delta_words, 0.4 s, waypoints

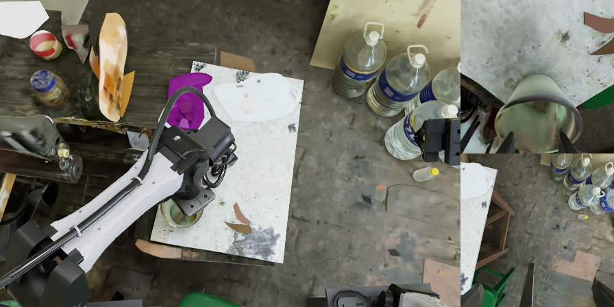R 345 585 241, -1 88 48, 100 -1 4, 92. L -98 794 190, -8 100 -3, 63 2 -78, 35. Camera 915, -1 94 34, 100 1 0

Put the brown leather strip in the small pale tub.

R right 0 L right 66 up 8 near 5 tipnear 1 cw 36 tipleft 1 open 1
